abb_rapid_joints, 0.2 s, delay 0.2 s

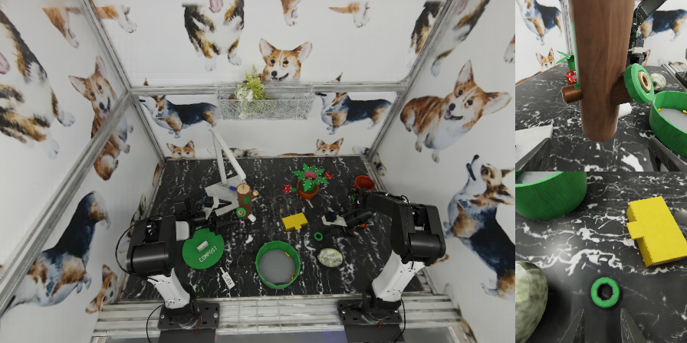R joints -7 104 59 -56 -43 -105, 275 -218 53, -6 70 -71, 100 9 0, 31. L joints 6 100 36 31 82 33, 324 173 135, 23 -97 -7, -97 -23 1, 90. Camera -129 70 893, 66 -1 -75, -2 -100 -1
T_ROB_R: MoveAbsJ [-6.9,104.3,59.3,-55.6,-43.2,-105.1], vmax, fine, tool0;
T_ROB_R: g_MoveTo 31.2;
T_ROB_L: MoveAbsJ [6.4,100.2,35.6,30.9,82.2,32.6], vmax, fine, tool0;
T_ROB_L: g_MoveTo 90.0;

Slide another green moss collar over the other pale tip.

T_ROB_R: g_MoveTo 31.8;
T_ROB_L: MoveAbsJ [1.8,102.3,33.9,48.2,76.5,19.6], vmax, fine, tool0;
T_ROB_L: g_MoveTo 74.6;
